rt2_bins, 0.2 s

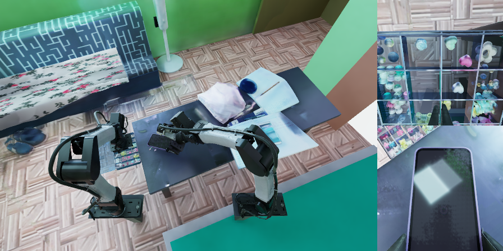R 276 85 68, 14 56 -81, 95 -30 -4, 73. L 288 326 2, 16 7 -98, 30 -95 -2, 1. Camera -140 1 926, 51 0 -86, -1 -100 0

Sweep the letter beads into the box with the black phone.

0 114 129 122 129 127 155 165 128 128 128 128 128 128 255
